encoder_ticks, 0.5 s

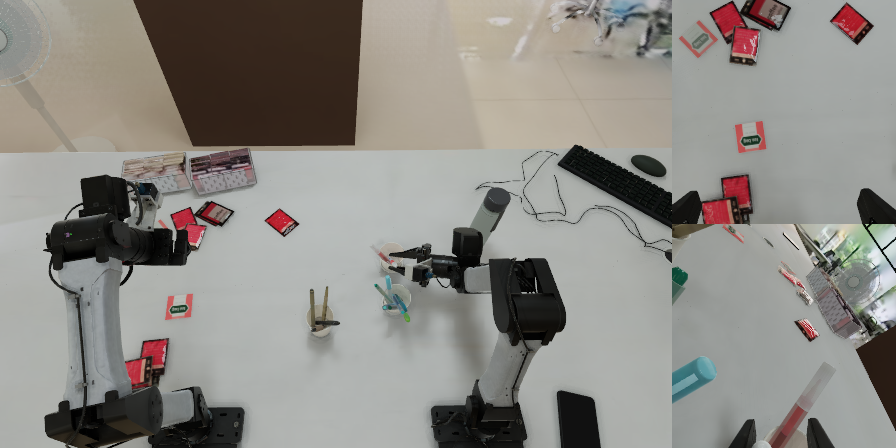R joints 0 110 45 25 -72 -81, 367 -148 90, 24 95 -20, 75 -5 66, 32. L joints 12 77 98 -84 7 11, 276 347 307, 46 -2 -89, -2 -100 1, 95. Camera -128 7 976, 57 -1 -82, -1 -100 0
2050,3305,2563,2333,1232,1121,32,2184,2927,3166,1088,2126,2172,95

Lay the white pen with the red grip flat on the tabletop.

2051,3328,2558,2351,1256,1128,32,2184,2927,3166,1088,2126,2172,95
